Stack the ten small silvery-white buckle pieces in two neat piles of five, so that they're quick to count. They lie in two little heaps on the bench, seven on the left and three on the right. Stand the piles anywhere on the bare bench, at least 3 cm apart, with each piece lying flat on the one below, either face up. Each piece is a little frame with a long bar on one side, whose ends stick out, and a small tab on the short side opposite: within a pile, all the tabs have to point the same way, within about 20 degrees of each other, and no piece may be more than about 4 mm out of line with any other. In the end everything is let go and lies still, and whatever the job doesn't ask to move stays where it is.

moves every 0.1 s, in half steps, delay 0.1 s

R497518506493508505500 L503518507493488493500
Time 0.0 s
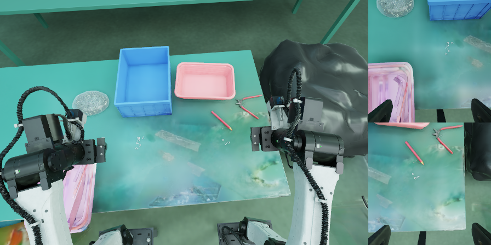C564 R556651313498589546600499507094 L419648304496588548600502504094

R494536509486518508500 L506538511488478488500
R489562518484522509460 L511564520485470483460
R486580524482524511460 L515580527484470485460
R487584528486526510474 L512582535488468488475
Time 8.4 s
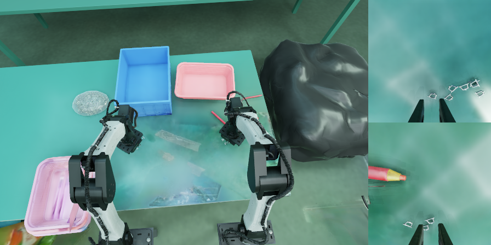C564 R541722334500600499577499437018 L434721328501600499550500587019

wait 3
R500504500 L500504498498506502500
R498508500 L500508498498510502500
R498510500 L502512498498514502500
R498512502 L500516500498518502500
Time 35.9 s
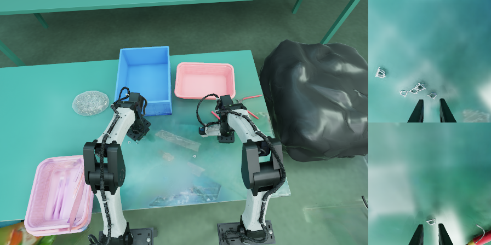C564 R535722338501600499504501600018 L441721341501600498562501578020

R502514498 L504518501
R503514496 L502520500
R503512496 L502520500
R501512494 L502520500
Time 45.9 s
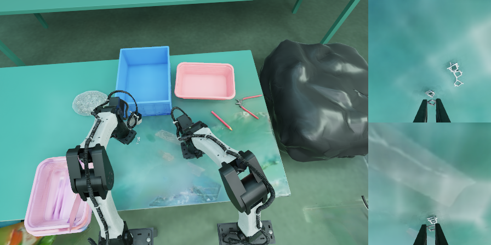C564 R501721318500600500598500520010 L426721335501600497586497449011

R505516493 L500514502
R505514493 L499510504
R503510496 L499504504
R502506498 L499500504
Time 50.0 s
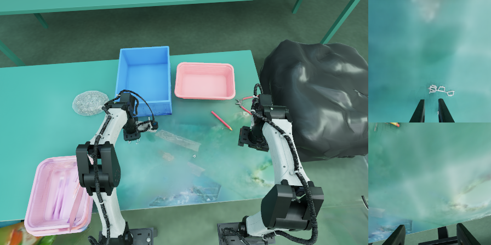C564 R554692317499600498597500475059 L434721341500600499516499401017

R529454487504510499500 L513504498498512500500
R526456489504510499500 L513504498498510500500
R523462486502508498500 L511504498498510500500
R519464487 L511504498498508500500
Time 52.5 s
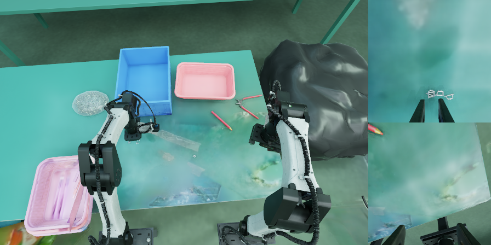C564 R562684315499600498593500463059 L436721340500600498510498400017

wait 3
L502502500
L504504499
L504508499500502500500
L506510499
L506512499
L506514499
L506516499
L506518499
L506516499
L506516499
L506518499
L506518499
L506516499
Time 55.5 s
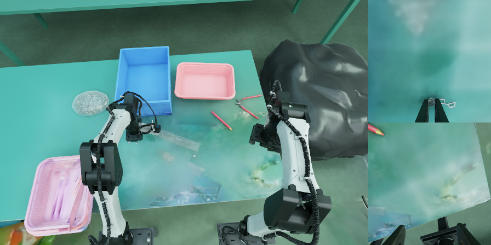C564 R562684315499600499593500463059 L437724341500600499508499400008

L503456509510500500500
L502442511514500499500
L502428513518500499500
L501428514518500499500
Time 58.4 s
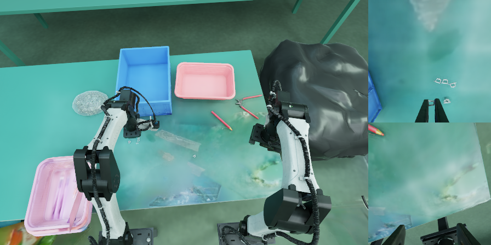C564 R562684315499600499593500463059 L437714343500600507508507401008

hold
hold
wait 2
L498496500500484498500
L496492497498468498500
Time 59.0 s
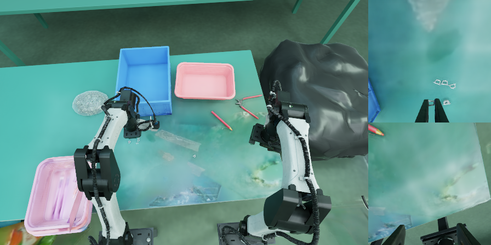C564 R562684315499600499593500463059 L437714342500600506508506401008

L493492495498454498500
L491494492497446495500
L486496487495440495500
L482496485494438497500
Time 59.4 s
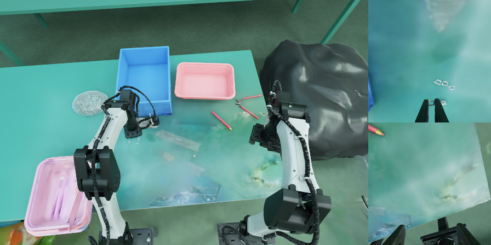C564 R562684315499600499593500463059 L437714343500600506529506404008

L480496484494436497500
L482496485494436497500
L482496485494436497500
L481496482494436497500
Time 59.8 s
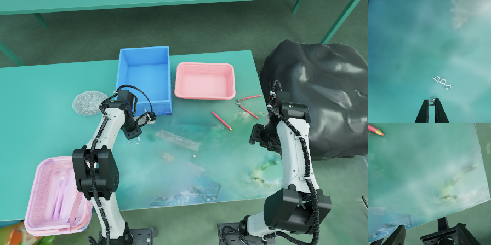C564 R562684315499600499593500463059 L435714342500600504551504414008

L481496482494438497500
L481496482494438497500
L483496481494438497500
L483496481494436499500
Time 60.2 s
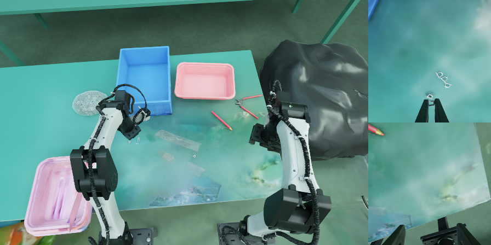C564 R562684315499600499593500463059 L432714341500600503573502432008

L483496481494436499500
L484496479494436499500
L481496480494436499500
L482496478494436499500
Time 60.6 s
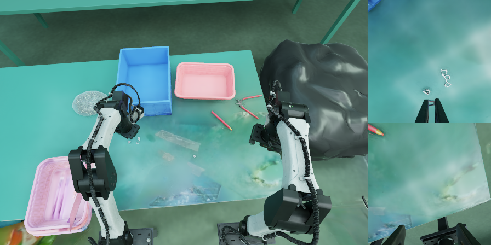C564 R562684315499600499593500463059 L430714340500600501589500455008

L482496478494436499500
L484496479494436499500
L485496479496438499500
L487498481496438501500
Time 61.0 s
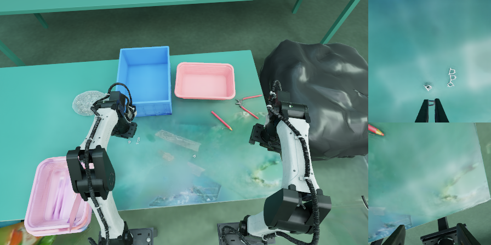C564 R562684315499600499593500463059 L428714339501600500598499482008

L491504482498444502500
L495510483498450502500
L495514483498456502500
L494514489500462502500
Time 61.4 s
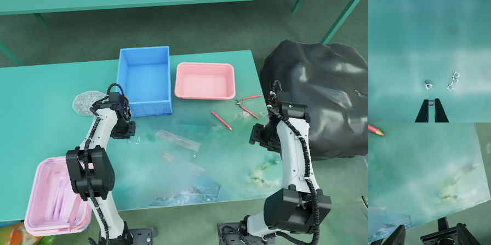C564 R562684315499600499593500463059 L427715337501600498600499506008

L493512493502458502500
L494514497504450503500
L494512499504460503500
L494508501504472501500
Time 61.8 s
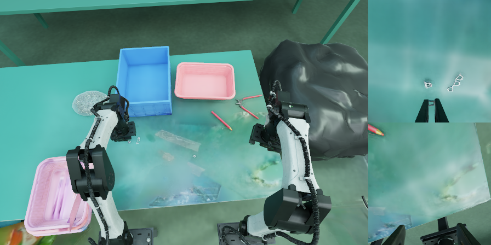C564 R562684315499600499593500463059 L427717336501600496597500524008

L493504503506484501500
L493504503504490501500
L494504501504492503500
L492504501504494503500
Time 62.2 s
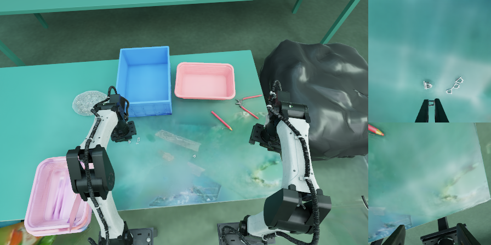C564 R562684315499600499593500463059 L427717336501600497595500531008

L494504501504494503500
L494500501
L495494503
L497492504
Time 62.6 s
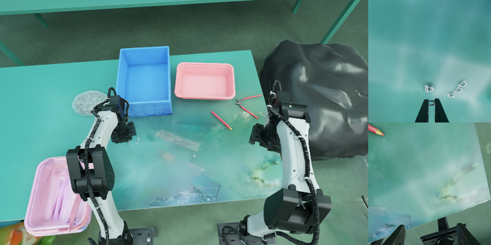C564 R562684315499600499593500463059 L427719336501600497594500533008

L500490502
L498490502
L500490500
L498490500
L498492500
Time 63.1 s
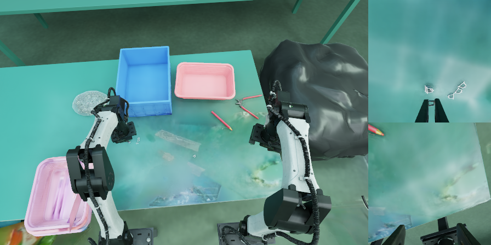C564 R562684315499600499593500463059 L427719336501600498594499534008

L500494500
hold
hold
hold
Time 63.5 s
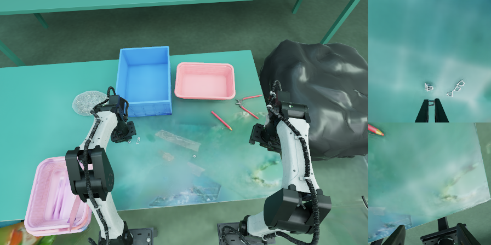C564 R562684315499600499593500463059 L427718336501600499594499534008

L498506500
L496510499
L496514501
L496518501
L495520503
L495522503
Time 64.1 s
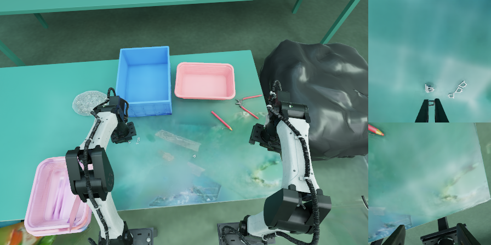C564 R562684315499600499593500463059 L427719336501600499594499534008

L495520503
L495520503
L496520501
L496518501
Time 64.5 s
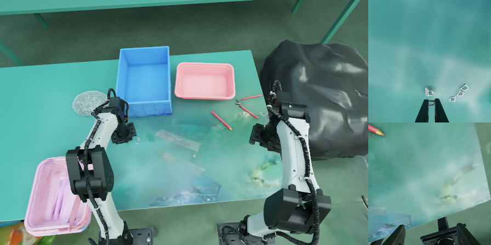C564 R562684315499600499593500463059 L426720336501600499594499534008

L496518501
L498516502
L498516502
L498516500
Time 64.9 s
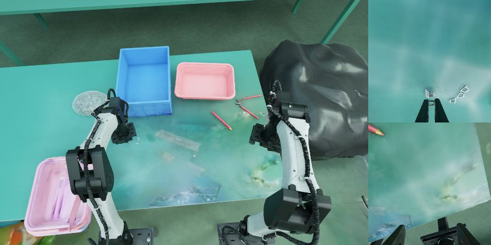C564 R562684315499600499593500463059 L426720336501600500594499534008

L498516500
L498516500
L498514498
L498514498
L498514498
L498512498
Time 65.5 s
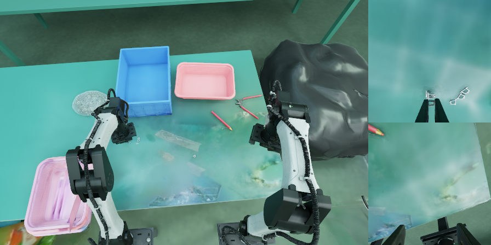C564 R562684315499600499593500463059 L426721336501600500594499534008

L500506500
hold
hold
hold
L500498500500502500518
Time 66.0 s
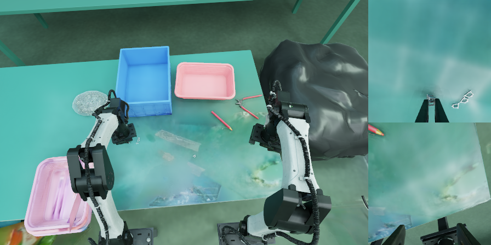C564 R562684315499600499593500463059 L426722336501600498594500534008

L500498500500502500518
L500498500500502500511
hold
hold
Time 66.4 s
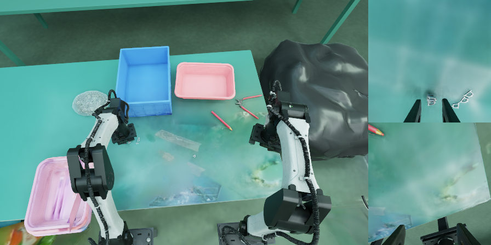C564 R562684315499600499593500463059 L426722336501600498594500533026

hold
L501478506506500499500
L500456510512500500500
L499442514516500499500
L501428516520500500500
L503436515518514501500
L508452512514530501500
L515470505508542501493
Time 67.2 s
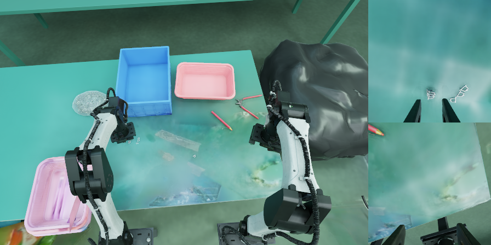C564 R562684315499600499593500463059 L426719337501600502595499530026

L522482500504550501493
L527482497502554500500
L534480494500556502500
L539482489498558502500
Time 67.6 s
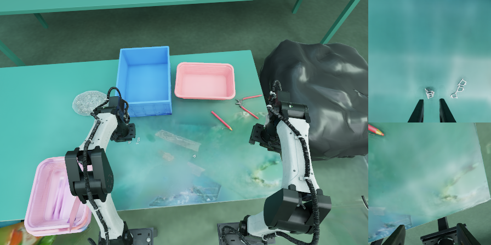C564 R562684315499600499593500463059 L427719337501600502600499509019

L537480486498558502500
L534486482496558501500
L530492479494556501500
L524492478494542501500
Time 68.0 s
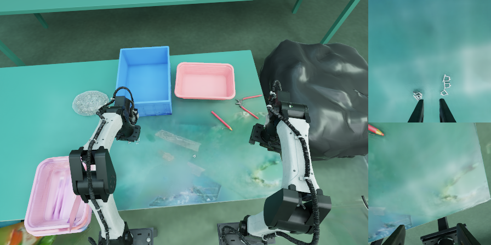C564 R562684315499600499593500463059 L431719337500600502598500482019

L520498477492536499500
L516504477492532499500
L516510477492532499500
L517514475492530499500
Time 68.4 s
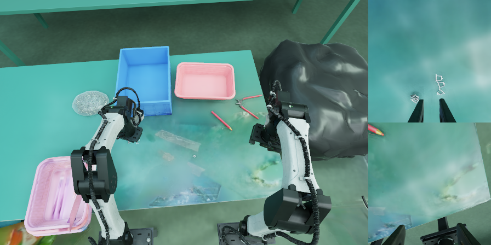C564 R562684315499600499593500463059 L433719337500600502594501466019

L516516479492538499500
L515516484494546499500
L514512488496536499500
L514510488496524499500
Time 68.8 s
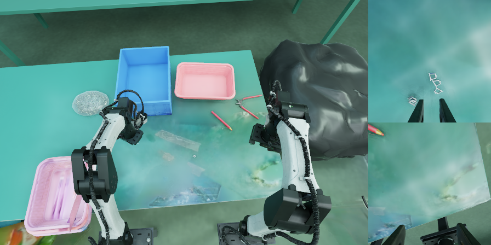C564 R562684315499600499593500463059 L433720335500600500587500451019

L514510490496514499500
L512508490498508500500
L512508492498506498500
L512508492
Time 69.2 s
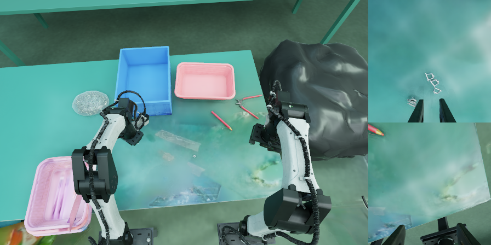C564 R562684315499600499593500463059 L434721335500600499583500445019

L511504494
L509502497
L506500499
hold
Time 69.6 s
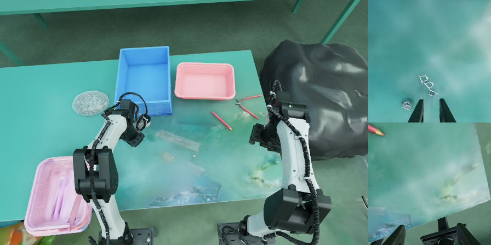C564 R562684315499600499593500463059 L435722334500600498582499443019

L502496502
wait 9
L502500500500504500500
L502504502500510500500
L504508503500514500500
L504510503500516500500
L504512501500514500500
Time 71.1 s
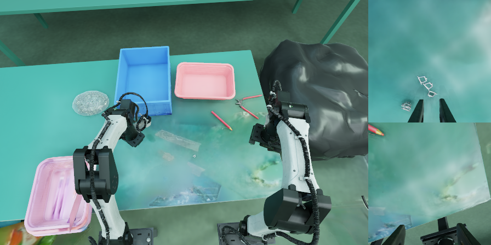C564 R562684315499600499593500463059 L435722334500600498580499440019

L502514500500510500500
L502516498498508500500
L501516496
L501516494
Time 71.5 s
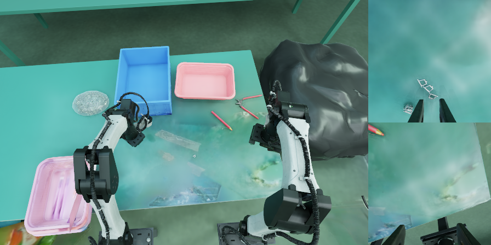C564 R562684315499600499593500463059 L435722335500600500578500437019

L501516494
L501516494
L501516494
L501516494
L501514494
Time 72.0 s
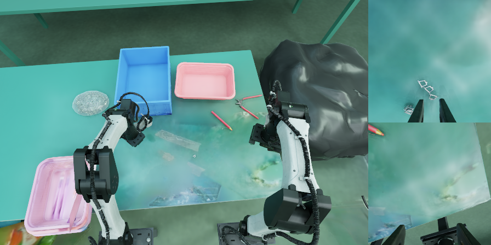C564 R562684315499600499593500463059 L435722335500600500577500437019

L501514494
L501510496
L500504498
hold
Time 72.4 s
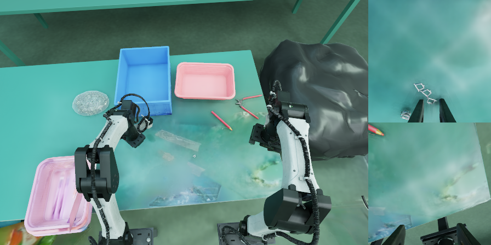C564 R562684315499600499593500463059 L435724334500600498577499436019

hold
hold
L500498500500500500490
L500498500500500500490
hold
